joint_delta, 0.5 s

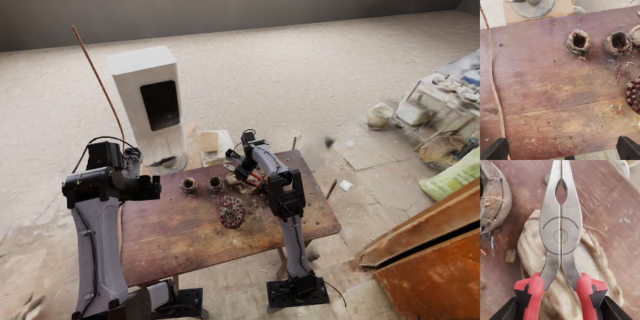R joints 13 133 116 -57 -13 -40, 493 -64 72, 19 27 -94, 81 -59 -1, 65. L joints 12 75 99 -84 7 10, 271 261 328, 49 0 -87, 1 -100 0, 92. Camera -84 -15 873, 64 -4 -77, -8 -100 -1

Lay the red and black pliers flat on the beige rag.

R508529487539503503459
